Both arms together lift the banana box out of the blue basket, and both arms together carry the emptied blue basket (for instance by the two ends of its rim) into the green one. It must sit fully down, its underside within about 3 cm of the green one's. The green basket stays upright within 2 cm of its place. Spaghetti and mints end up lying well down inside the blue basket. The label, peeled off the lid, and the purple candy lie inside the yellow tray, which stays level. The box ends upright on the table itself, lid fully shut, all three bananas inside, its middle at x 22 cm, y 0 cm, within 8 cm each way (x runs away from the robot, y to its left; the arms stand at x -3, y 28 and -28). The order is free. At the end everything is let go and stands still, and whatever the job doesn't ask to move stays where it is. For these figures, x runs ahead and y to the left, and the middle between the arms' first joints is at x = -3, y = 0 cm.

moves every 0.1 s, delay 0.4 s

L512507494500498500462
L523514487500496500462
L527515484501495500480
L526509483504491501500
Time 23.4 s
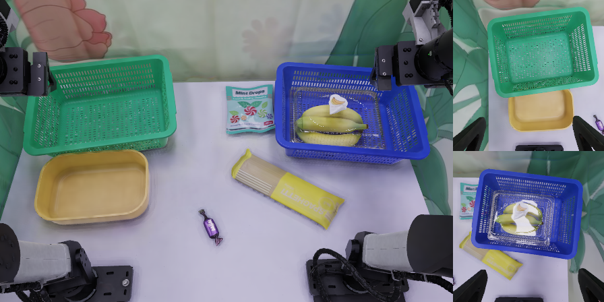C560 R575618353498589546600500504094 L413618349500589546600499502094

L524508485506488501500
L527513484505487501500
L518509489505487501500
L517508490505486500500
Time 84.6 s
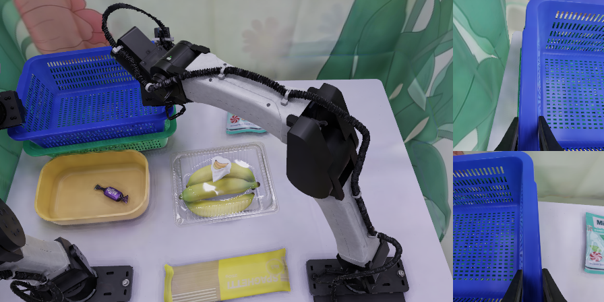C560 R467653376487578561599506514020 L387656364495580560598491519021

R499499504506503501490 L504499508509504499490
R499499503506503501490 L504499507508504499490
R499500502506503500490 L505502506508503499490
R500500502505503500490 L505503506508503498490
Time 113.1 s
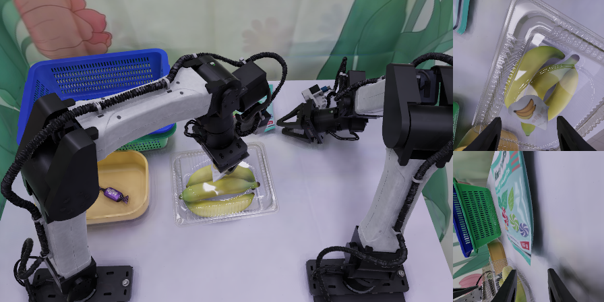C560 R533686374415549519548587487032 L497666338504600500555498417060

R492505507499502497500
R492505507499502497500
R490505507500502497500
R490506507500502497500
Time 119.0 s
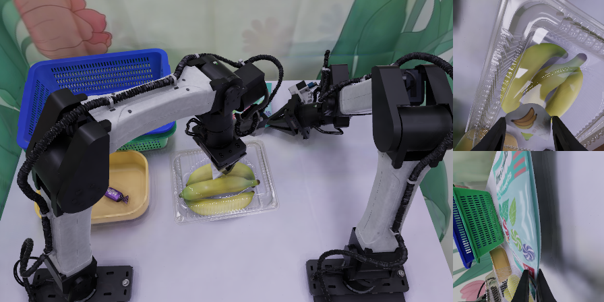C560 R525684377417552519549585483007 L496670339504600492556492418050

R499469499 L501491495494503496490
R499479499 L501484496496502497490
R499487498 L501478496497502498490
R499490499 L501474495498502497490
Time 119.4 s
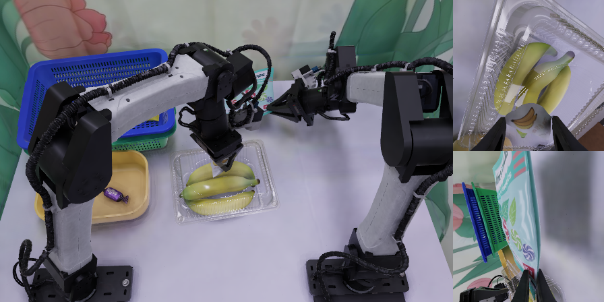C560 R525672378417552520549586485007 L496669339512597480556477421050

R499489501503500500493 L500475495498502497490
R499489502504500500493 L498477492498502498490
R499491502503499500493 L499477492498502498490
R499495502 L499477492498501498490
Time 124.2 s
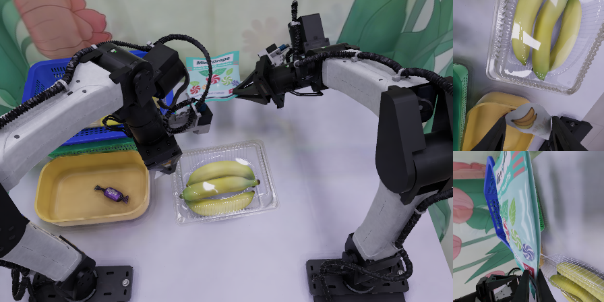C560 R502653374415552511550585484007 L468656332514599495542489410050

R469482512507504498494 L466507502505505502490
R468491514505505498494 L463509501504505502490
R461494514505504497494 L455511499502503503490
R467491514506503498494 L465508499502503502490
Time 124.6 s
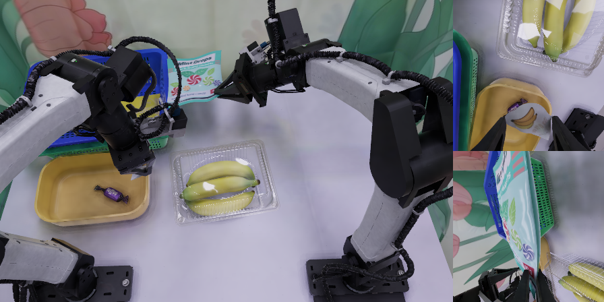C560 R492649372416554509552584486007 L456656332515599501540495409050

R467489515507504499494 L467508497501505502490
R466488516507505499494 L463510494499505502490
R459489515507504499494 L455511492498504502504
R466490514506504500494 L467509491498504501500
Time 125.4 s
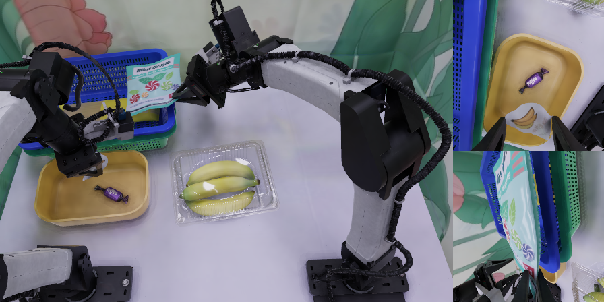C560 R470649368418558504557581489007 L431657333513599508541502409050

R465495516507506501494 L482521490496506499500
R464496520507507502494 L487531491496506498490
R458496522508507502494 L484539492496504498490
R460499518507507501494 L487545498498503498490
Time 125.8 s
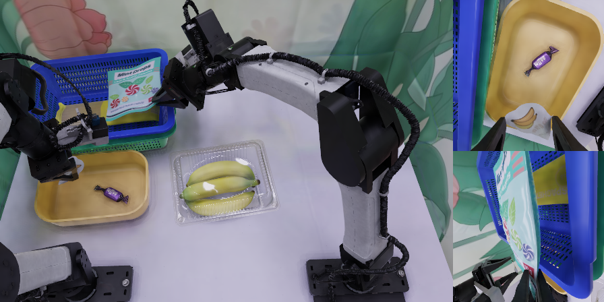C560 R459651367420559502559580489007 L419659331511599508541503409050

R466500517506507499494 L494549503500503499504
R475498519506507499494 L498546504
R480502519506507496494 L499544506502501499490
R485507516504507494494 L498541507
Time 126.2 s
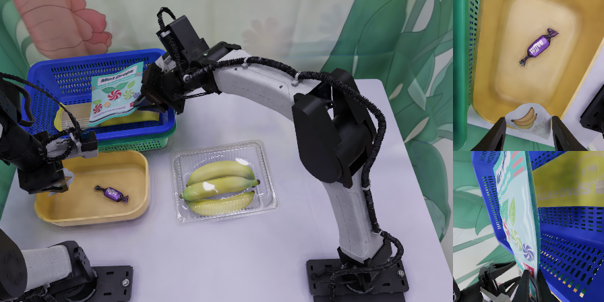C560 R448654367420561501560579490007 L414666327512599504538499408050

R489508513504507493494 L499533505
R490512511503506492494 L499528504501500499504
R492512511503506491494 L500523504
R492511513504506491494 L501524501500499499490
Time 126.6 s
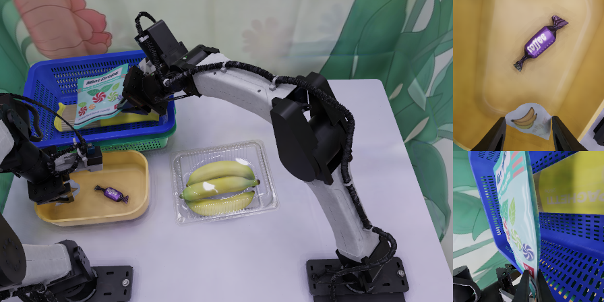C560 R440657368422562503562578491007 L413678327513599503536498407050

R495508511504506493494 L502520498
R497507510504505493494 L502515497
R497505510504505494494 L502511498499499499504
R495505512505504494494 L502510496
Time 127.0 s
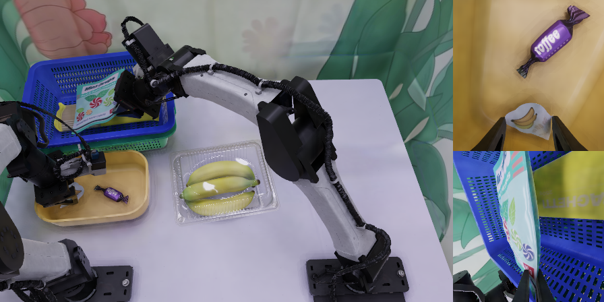C560 R436661368426567502567574490007 L412685328512599505535500406050

R495506511505504494494 L503510495498499498490
R496507510505504494494 L503510494497499498490
R497507509505504494494 L503509495498499498490
R498504509505504495494 L502505498499499499504
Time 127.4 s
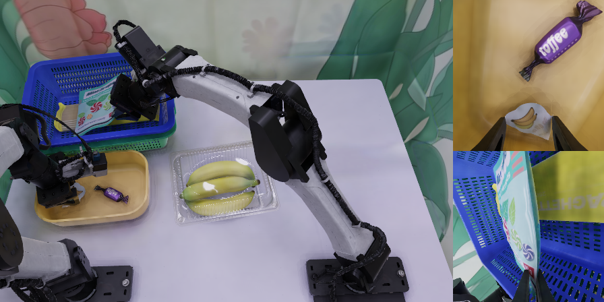C560 R435664368430571502571570489007 L412686329512599506535502406050

R499502509505504496494 L501502499
R501502509505504497520 L500500500500500500514
R501502509505504497520 L500500499500500499508
R501503509505504497516
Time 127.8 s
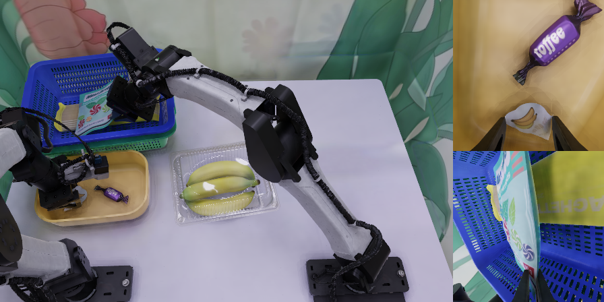C560 R434666368433574502573567488007 L413689328513599504535500406050

R501503510505504497500
R500502509505503497500
R500501507504502498500
R500502504
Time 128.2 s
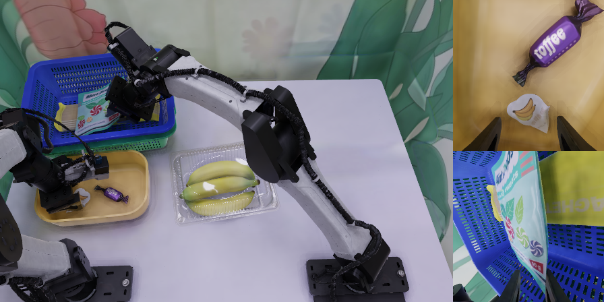C560 R433666368433574502574567488025 L413689328513599505536500407059

R501502502
hold
hold
hold
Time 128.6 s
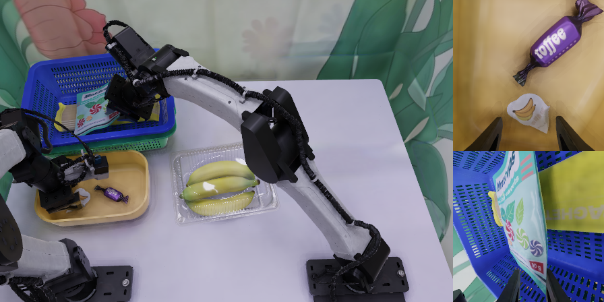C560 R433666370435575507575566489026 L413689328513599505536500407058

hold
hold
hold
R505487500 L500484500
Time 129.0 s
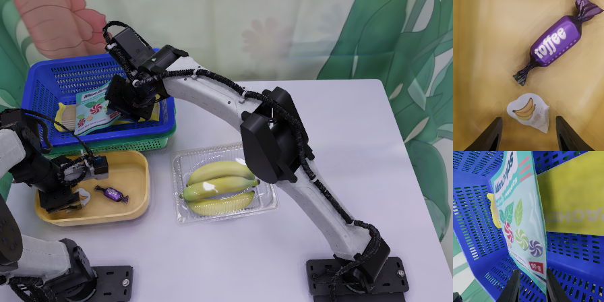C560 R433667371435576508575565490026 L413689328513599505536500407058

R511475500 L500467499
R518463500 L500444500
R523454499500500502500 L499426503
R534439498501500505500 L500420501502495498500
R543422497502501508500 L502422495500490494500
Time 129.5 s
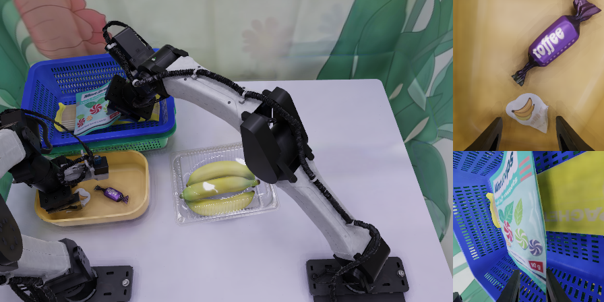C560 R434666370436576507575565490026 L413688327514599504535499407058

R535429496502500509500 L504447489498491494522
R541434492503499507500 L505455491499487491522
R549450487502498503500 L506457493501483489512
R556469483500498499540 L503456500504481489500
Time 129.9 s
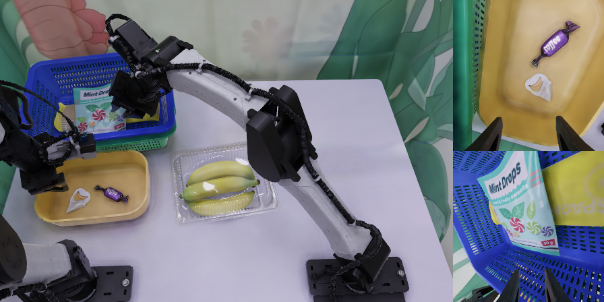C560 R439661370437578506577563489026 L411668332513599510537504407058

R556472484501498498540 L503460503505482490500
R554474486503499498536 L505467502505483490500
R539479486502498499515 L505474501504487492500
R539483485502498498508 L504474502504487493500
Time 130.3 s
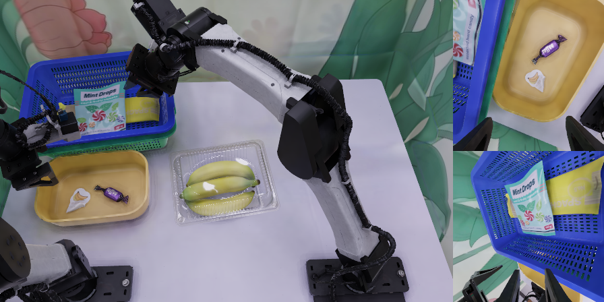C560 R451645370434575510574566490035 L410655331519597513548502413079

R542486485502498497500 L503472504505487493500
R551487484502499495500 L502468505506485493500
R542485486502499497500 L502473504506488494500
R543483486503499497500 L503476504505489494500
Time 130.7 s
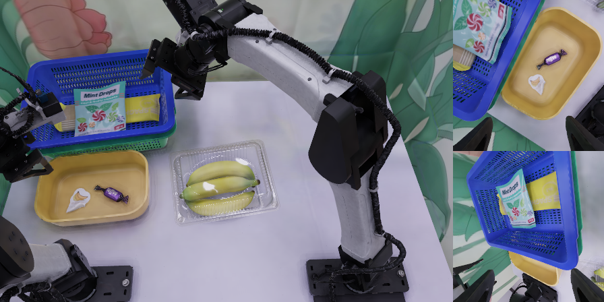C560 R465640369437577511576564491079 L410648332524595520561501421079

R545486485503499496500 L503476504505489494500
R552490483503499494500 L502473505506488494500
R543489486503500495500 L502476504505490495500
R544489485503500495500 L503482502504493497500
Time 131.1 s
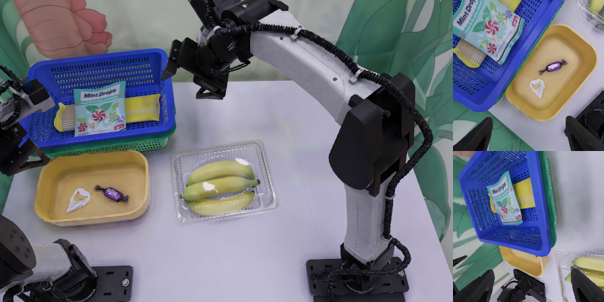C560 R477639368440579512579560493079 L409643333527593526569500428079

R545491484503500495500 L504486501503496498500
R552493482502500493500 L503487500503497499500
R544492485502500495500 L503488500503497500500
R543491484502500495500 L502488500503498500500
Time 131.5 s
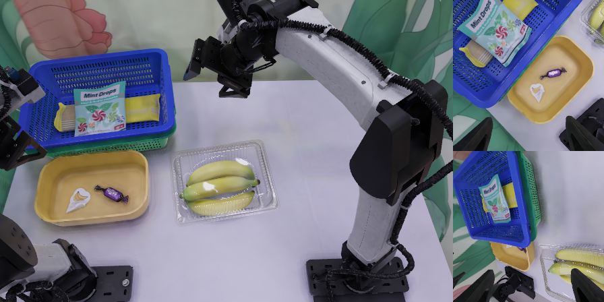C560 R488637366444582514582557495079 L409639335529590532576499434079

R545494481502499494500 L502489501503498500500
R551494479502499493500 L502492500
R543494482502500494500 L501496500
R542494481502499494500
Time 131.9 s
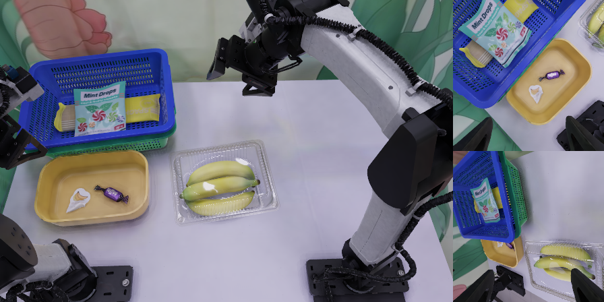C560 R500635365448584516585553496079 L409638335530590533577498436079

R543496480501499494500
R549497478501499493500
R541496480501500494500
R540495478501499494500
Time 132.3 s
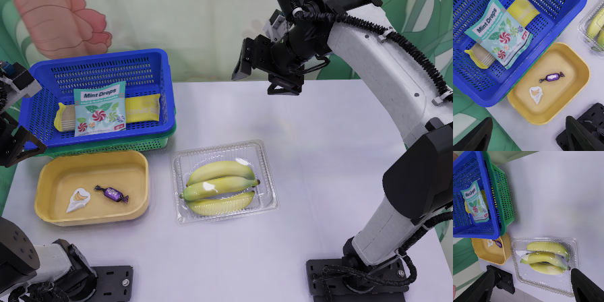C560 R513634364453586519587549498079 L410635335529589535578499437079

R540496478501498494500
R542497477500498494500
R540498478500499494500
R532498478500499495500
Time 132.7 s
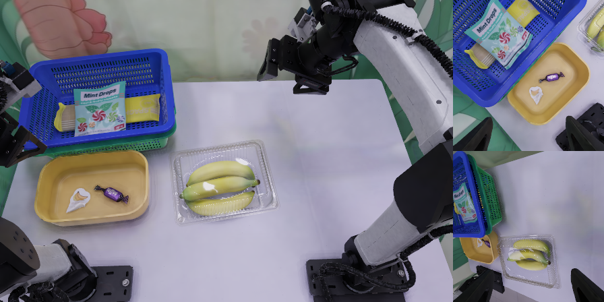C560 R525633363458588521590544498079 L410635335529589535578499437079

R525498478500498496500
R522499480500499497500
R519499481
R516499482499500498500
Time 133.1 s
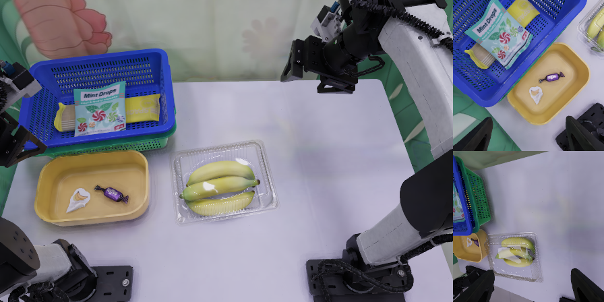C560 R536632362462590523592539500079 L410635335529589535578499437079

R513499482
R512498482499500498500
R512498483
R513497483500500498500
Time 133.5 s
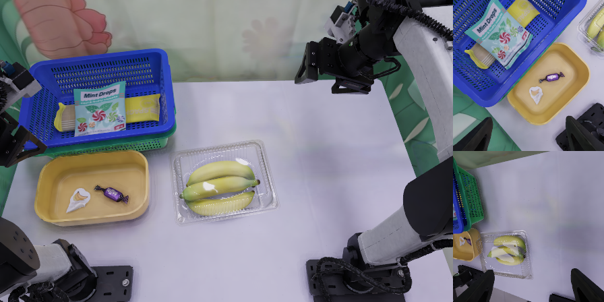C560 R543631361465590524593536501079 L410635335529589535578499437079

R510497484
R506497484
R504497485
R503497485
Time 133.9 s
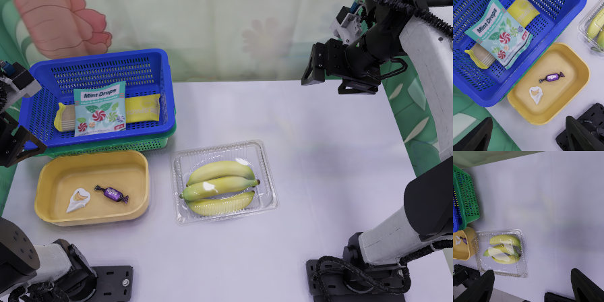C560 R546631360466591524594534502079 L410635335529589535578499437079

R503498485
R503498485
R503498487
R502499492
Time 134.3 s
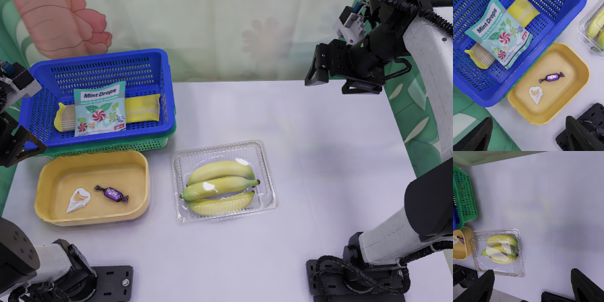C560 R547631360467591524594533503079 L410635335529589535578499437079

R501502497
R500503499
R500502501
hold
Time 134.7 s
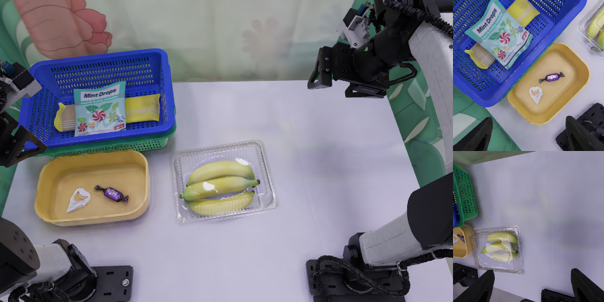C560 R548630357467591525594533503079 L410635335529589535578499437079

hold
hold
hold
hold
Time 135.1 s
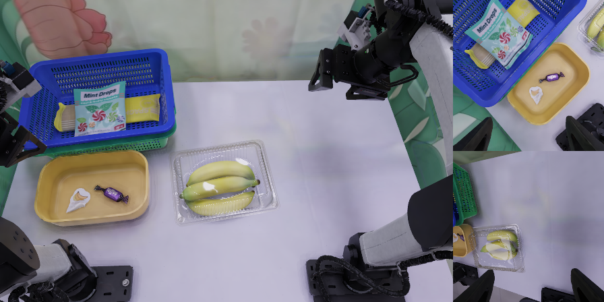C560 R548630356467591524594533502079 L410635335529589535578499437079

hold
hold
hold
hold
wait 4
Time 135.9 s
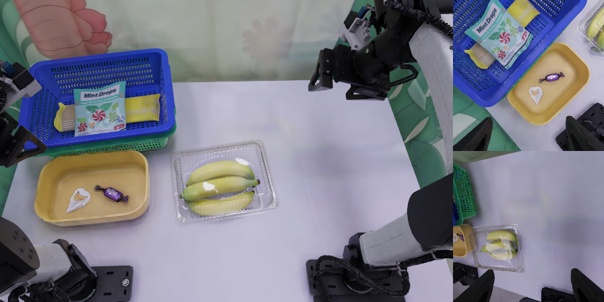C560 R548631356467591524594533502079 L410635335529589535578499437079

done
